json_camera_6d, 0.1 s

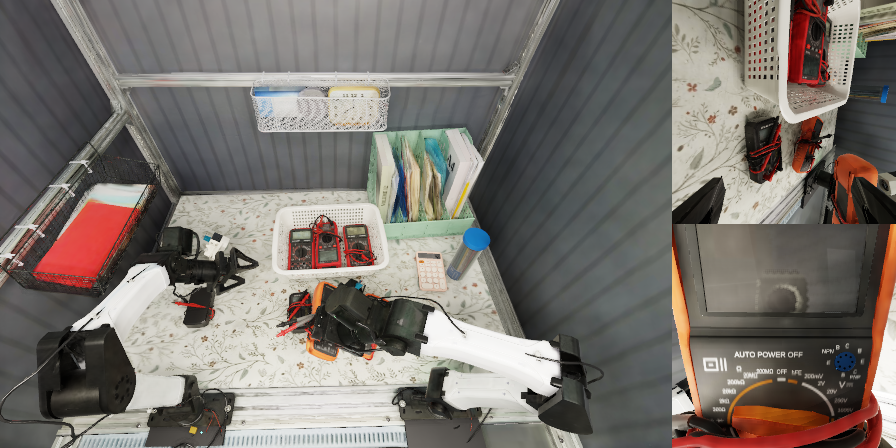R -25 251 689, -57 34 75, 79 49 38, 74. L -244 132 813, 77 14 62, 57 -59 -57, 85. Camera 873, 0 -63 -78
{"right": {"position": [-0.025, 0.251, 0.689], "rotation": [0.236, -0.807, 0.542, 0.788, 0.485, 0.380], "gripper": 0.074}, "left": {"position": [-0.244, 0.132, 0.813], "rotation": [-0.290, -0.795, 0.532, 0.568, -0.591, -0.573], "gripper": 0.085}}

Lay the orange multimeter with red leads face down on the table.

{"right": {"position": [-0.039, 0.213, 0.668], "rotation": [0.198, -0.798, 0.569, 0.632, 0.548, 0.549], "gripper": 0.034}, "left": {"position": [-0.208, 0.105, 0.794], "rotation": [-0.319, -0.770, 0.552, 0.352, -0.637, -0.685], "gripper": 0.086}}
